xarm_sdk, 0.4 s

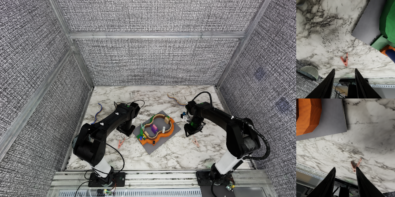R 245 -203 64, -17 9 -98, 42 -90 -15, 45. L 244 222 90, -3 21 -98, -45 -87 -18, 45. Camera -127 75 880, 64 -1 -77, -1 -100 0
right.set_servo_cartesian([244.5, -202.8, 64.1, -171.3, 6.6, 26.1])
right.set_gripper_position(416)
left.set_servo_cartesian([244.3, 221.8, 89.9, -169.7, 6.9, -26.1])
left.set_gripper_position(416)

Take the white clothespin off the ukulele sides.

right.set_servo_cartesian([261.0, -163.2, 75.4, -161.2, -13.0, 32.2])
right.set_gripper_position(426)
left.set_servo_cartesian([258.2, 192.9, 100.0, -158.9, -12.7, -27.7])
left.set_gripper_position(422)
